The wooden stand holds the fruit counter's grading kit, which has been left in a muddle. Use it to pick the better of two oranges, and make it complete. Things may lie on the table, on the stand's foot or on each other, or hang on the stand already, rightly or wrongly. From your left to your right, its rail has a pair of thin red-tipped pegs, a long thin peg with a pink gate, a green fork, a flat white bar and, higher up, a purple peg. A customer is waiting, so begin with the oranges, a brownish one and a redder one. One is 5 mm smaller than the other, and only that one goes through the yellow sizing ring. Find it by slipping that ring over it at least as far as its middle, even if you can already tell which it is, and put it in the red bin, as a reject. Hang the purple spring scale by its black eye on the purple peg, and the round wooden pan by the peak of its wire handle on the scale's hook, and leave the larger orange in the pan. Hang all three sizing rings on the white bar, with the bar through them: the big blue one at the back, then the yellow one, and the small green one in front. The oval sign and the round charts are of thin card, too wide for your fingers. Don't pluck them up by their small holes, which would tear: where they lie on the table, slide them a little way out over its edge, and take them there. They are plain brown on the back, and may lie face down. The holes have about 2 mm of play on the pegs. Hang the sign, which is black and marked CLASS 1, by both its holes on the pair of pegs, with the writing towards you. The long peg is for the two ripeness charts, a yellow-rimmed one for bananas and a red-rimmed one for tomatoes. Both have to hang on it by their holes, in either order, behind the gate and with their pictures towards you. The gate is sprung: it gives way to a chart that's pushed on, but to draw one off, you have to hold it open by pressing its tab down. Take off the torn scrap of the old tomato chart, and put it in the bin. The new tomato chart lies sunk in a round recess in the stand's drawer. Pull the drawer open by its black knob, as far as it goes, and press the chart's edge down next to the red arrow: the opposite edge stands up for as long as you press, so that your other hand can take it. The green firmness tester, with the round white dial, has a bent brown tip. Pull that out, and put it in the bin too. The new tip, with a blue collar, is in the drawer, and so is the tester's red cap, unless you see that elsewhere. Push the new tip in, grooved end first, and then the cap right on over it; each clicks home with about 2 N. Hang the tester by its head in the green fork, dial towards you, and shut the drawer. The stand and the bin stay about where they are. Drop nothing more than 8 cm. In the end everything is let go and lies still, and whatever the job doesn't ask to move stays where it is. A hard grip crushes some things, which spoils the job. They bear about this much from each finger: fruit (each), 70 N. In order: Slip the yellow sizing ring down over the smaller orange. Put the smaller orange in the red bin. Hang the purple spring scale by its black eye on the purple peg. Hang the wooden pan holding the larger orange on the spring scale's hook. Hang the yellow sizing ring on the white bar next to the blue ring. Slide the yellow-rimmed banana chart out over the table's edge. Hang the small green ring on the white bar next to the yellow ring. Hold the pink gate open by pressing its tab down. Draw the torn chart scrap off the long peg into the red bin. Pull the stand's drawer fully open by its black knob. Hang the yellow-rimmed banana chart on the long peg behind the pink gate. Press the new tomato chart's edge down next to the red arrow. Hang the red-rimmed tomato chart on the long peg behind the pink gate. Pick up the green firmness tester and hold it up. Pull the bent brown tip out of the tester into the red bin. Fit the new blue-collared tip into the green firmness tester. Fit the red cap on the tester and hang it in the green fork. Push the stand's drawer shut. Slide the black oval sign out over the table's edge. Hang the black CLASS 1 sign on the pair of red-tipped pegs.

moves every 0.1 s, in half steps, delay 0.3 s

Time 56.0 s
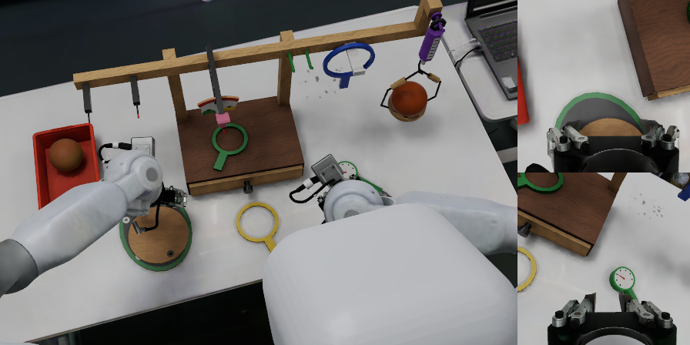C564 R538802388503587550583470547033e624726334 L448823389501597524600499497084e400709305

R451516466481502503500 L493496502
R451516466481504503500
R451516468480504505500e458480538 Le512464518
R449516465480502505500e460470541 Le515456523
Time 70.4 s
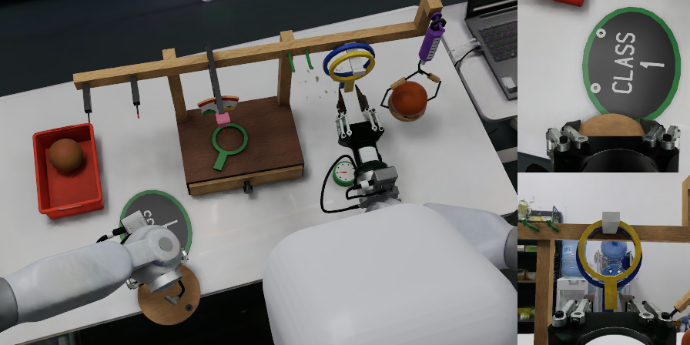C564 R546780437481490598598500519035e625735328 L447827354489597521588500548086e392704296

R504504470 L515450514510514501494
R491504479492498498500 L518450517513518499489
R480510476486496496500e513498483 L521442522514526502490
R481506478488496497500e512502480 L518450517512520501493
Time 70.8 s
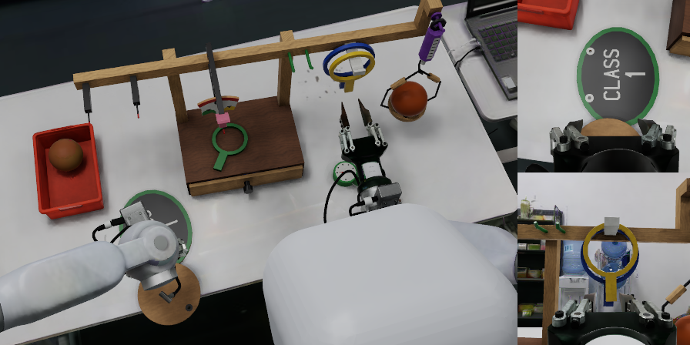C564 R547781429481491598598499519035e628736322 L449816356491596527592498539079e390700292

R474508489486494496500 L520448518512520501489
R460514493479492492500 L521440520514526502490
R464504496485494494500 L519448520512520501493e490490476
R460500495485494496500 L518450517512520501488e488494474
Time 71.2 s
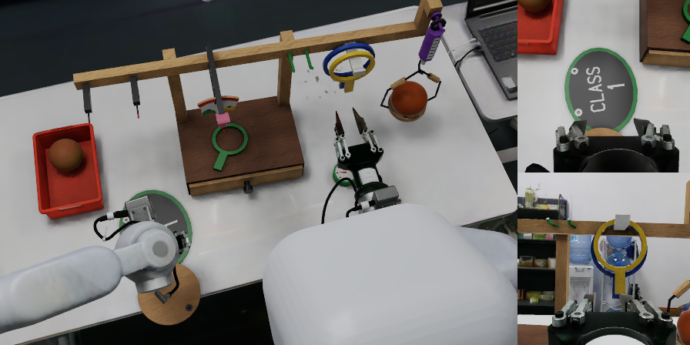C564 R544782425478498598598498521035e630736320 L452807360495593535596496526069e388696290

R454514496477492492500 L524442519515526500490
R457502497485492496500 L519450515513520499493
R459500499485494496500 L518446519512520501489
R451514497479492492500 L523438521514528502490
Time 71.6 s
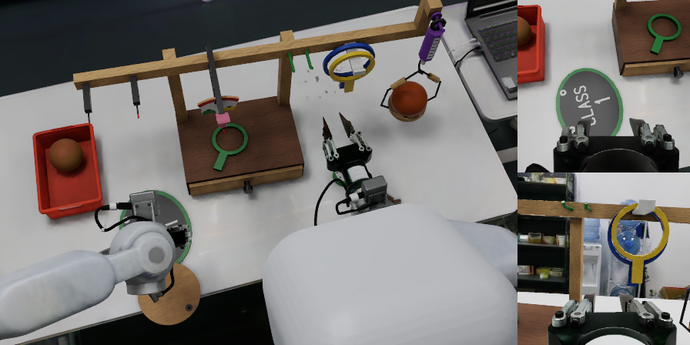C564 R536787424474516595596496527035e630734322 L457796364501589545600496507054e386693285

R453500497485492496500e487508509 L517446521514520502493
R457502499485494496495e485510508 L516448519514520502488
R452512495479492494495 L526440520515528500490
R455504496485492496500 L516448519513520499493
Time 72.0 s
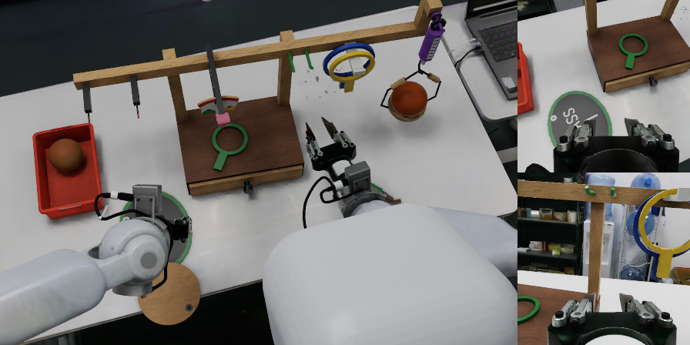C564 R528790423471530591595495532035e628734325 L461785367508585552599497489042e384690280

R456502500483494493500 L513450527512522501491
R445514497475492491500 L519444530512530501492
R434508500473490493500 L511446544511534499493
R437510501474490491500 L505458551507534496500
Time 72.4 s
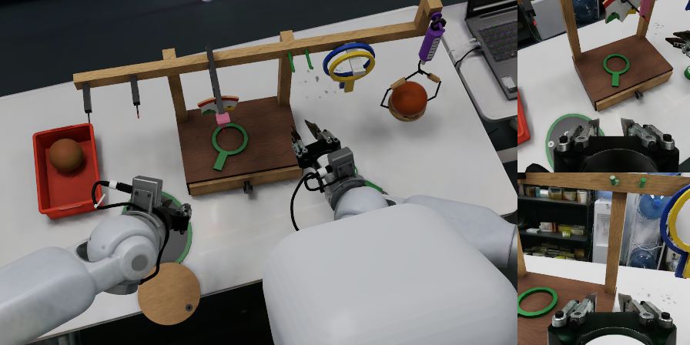C564 R520792423468541586593496537031e625735327 L464776370516581557597499475032e383687276

R439510502475490491500 L494470559503534497500
R441510503475490491500 L492474560501534496500
R449508503477492492495 L493476564501534496500e518460540
R457504505483494493495 L493478562503534497500e524454550
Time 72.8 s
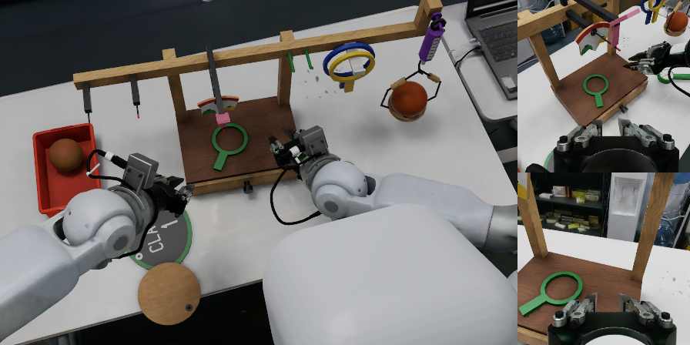C564 R507797421466562571589497545031e616736336 L469767378534577554585499448023e383684274

R474504505489498495500 L489478561502536499500
R484502506495500496500e481466530 L487480561501536498500
R493500504e494458529 L491480564501534496500
R501498504 L491480564501534496500
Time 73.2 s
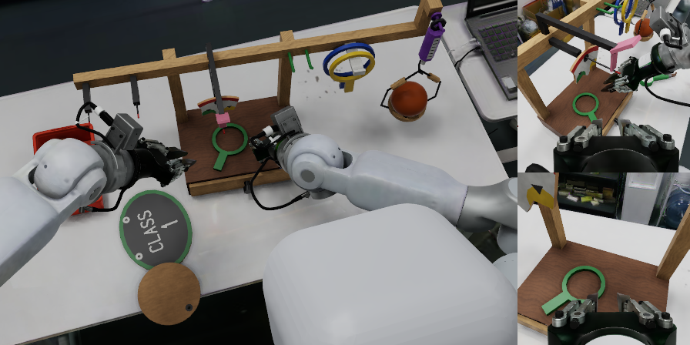C564 R498800420467574558587500550027e607735343 L470762388551575543567497426023e386679282

R506500502 L492486558501532498500
R506502502e505474512 L491488554502526499500
R503500503e504468516 L493492542502522499500
R503498503 L493498525500510500500
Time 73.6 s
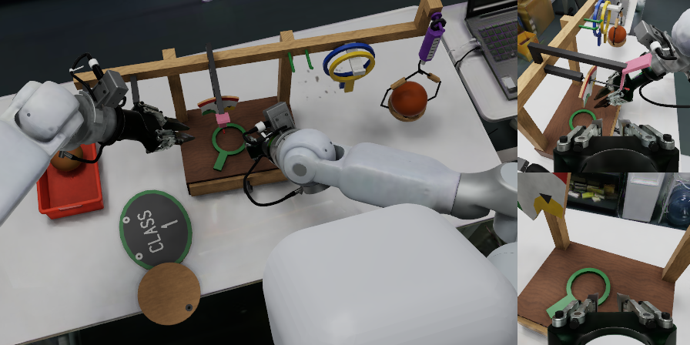C564 R495800420467575557587500550026e605731347 L470758398563573527544495410023e393676295

L496496522500508500500
L502492517501512498500
Re502468515 L500494521501512498500
Re500464516 L499496518501510498500
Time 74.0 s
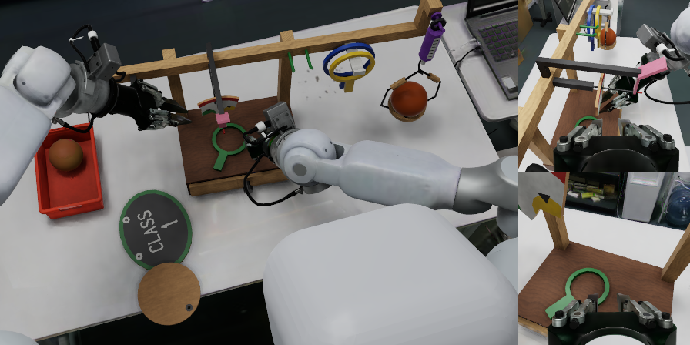C564 R496800420467575557587500550026e605728349 L469756405567572519532495405023e400677305

R501498502 L499496518501510498500
L502494517500510500500
L501494519502508501500
Re499474510 L501496513
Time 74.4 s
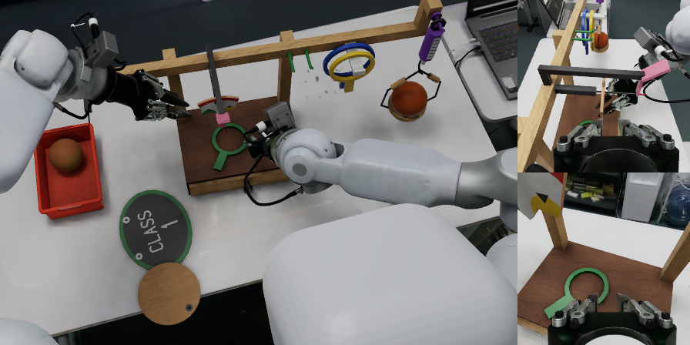C564 R496800421468575557587499550026e605724350 L469755408569571513524495403023e405678311

Re499476510 L499500504
R503498503
hold
hold
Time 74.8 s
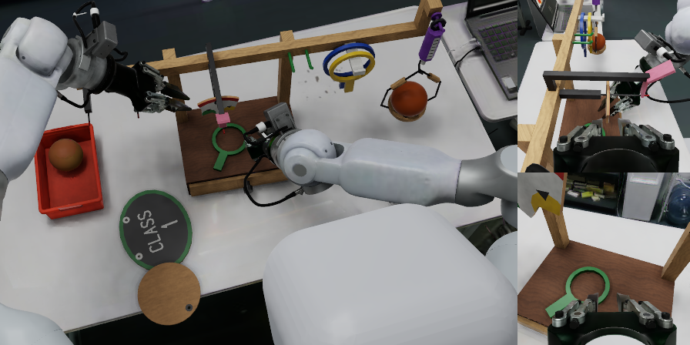C564 R496800420467575557587500550026e605723351 L469754410570571511520495402023e408680315

hold
hold
hold
hold
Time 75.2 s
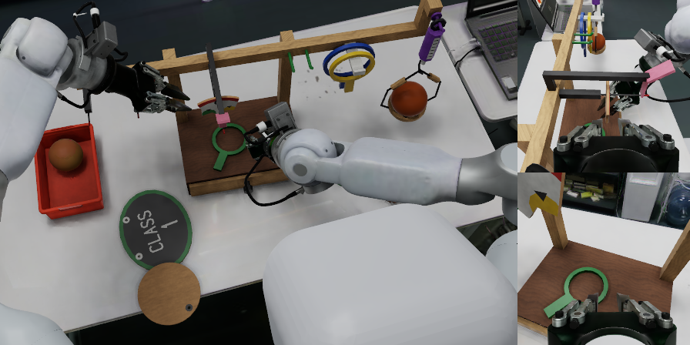C564 R496800421468575557587499550026e605722351 L469754410570571511519495402023e408680315

hold
R497504503
R494510507
R489520516
R485528519
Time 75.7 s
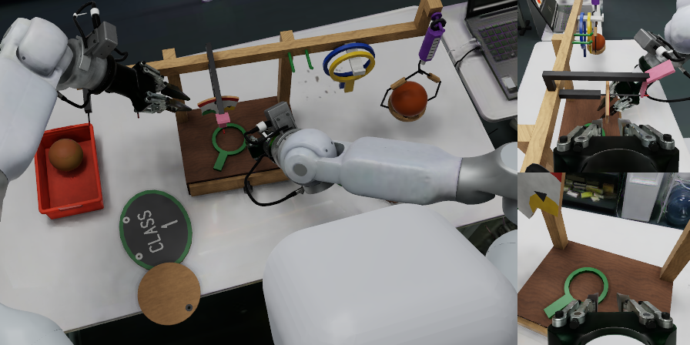C564 R496800421468575557587500550026e604722352 L469754410570571511519496402023e408680315

R488532522
R488528520e478498511
R489524516e481496509
R492516512
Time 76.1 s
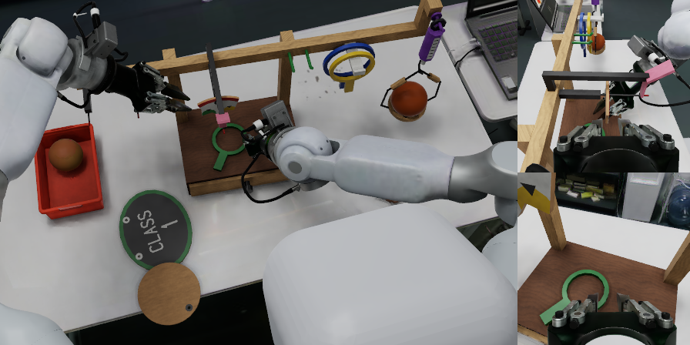C564 R494804424467575557587500550026e601723352 L469754410570571510519496402023e408680315

R493512509
R493512509
R492514506
R494514507
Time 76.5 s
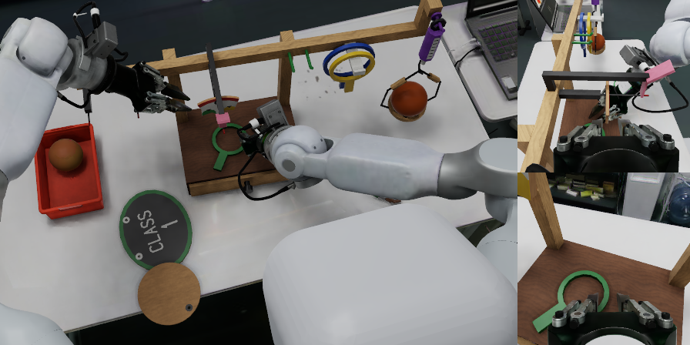C564 R493808427468575557587500550026e598723354 L469754410570571510519496402023e408680315

R492514508
R492512506
R496506501499500502473
R498504499499500502473e497492503
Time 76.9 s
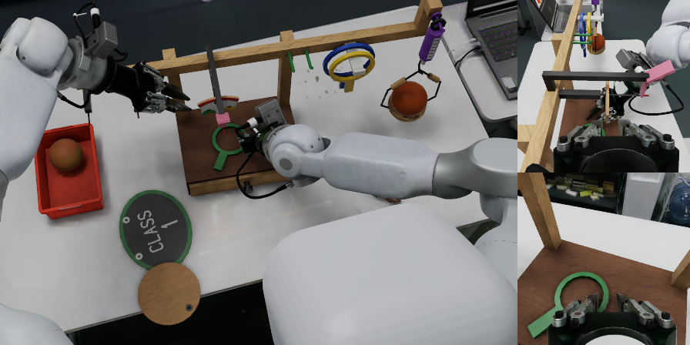C564 R492810429468575557587500550026e596723354 L469754410570571510519496402023e408680315

R500502500500500500484e497492503
R502502501501500498493
R500502500500500500493
R500502500500500500493
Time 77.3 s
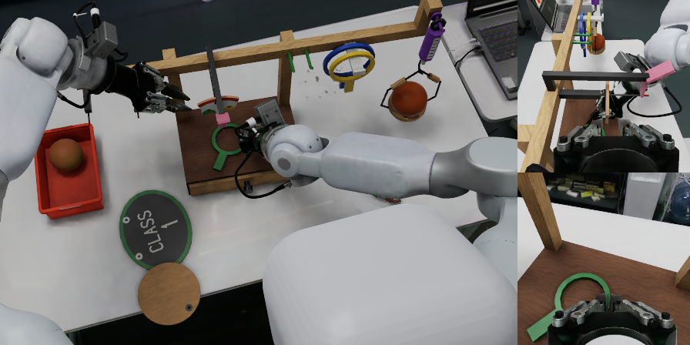C564 R491811429467575557587501549008e595723355 L469754410570571510519496402023e408680315

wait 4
R501494498
R501488498
R502474499502500501493
R508462502506500500493
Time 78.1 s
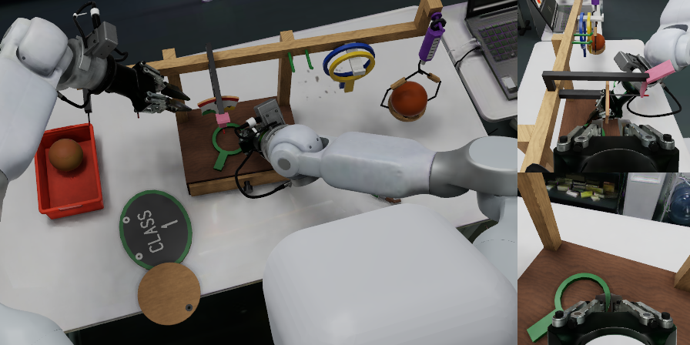C564 R491811429467575557587500550008e595723355 L469754410570571510519496402023e408680315

R518448501513498499493
R527442499518496501493
R543442495529496502493
R552446491534494499493
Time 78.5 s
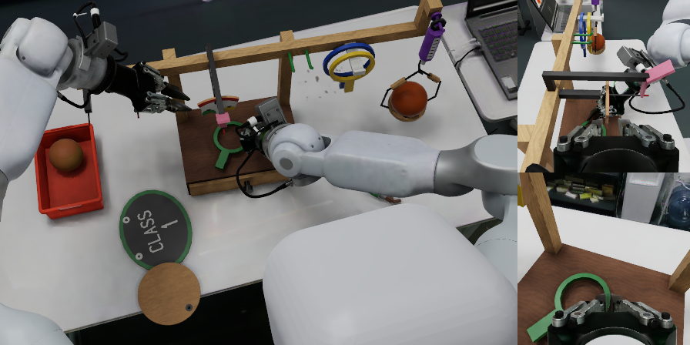C564 R492806429467574559587498550008e598721354 L469754410570571510519496402023e408680315

R557452482534494497493
R560450485538494498493
R561454483537494500493e564500455
R562456484535494499493e561502452
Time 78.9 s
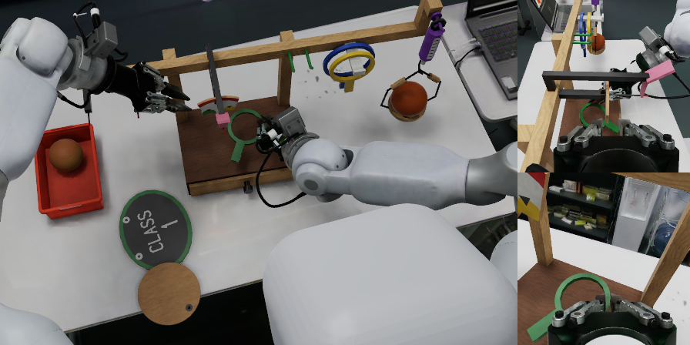C564 R501794429466559573585487551008e609718350 L469754410570571510519496402023e408680315

R562454486535494499493
R561452488536496497493
R563454488536496497493
R561454488535494499493
